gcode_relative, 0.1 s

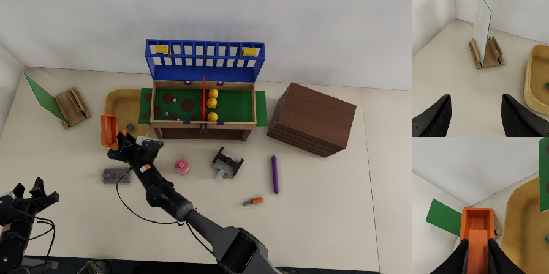R 412 234 199, 75 63 -22, 24 -56 -79, 16. L 249 439 258, 80 26 -55, 35 -94 6, 43. Camera 195 -3 1002, 28 -2 -96, 5 -100 3

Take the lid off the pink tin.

T1 G91 G1 X-5.7 Y-5.0 Z12.8 A-0.3 B-0.5 C0.8 S0.0
T2 G91 G1 X1.9 Y-12.8 Z-8.3 A-0.1 B-0.7 C-0.8 S44.4
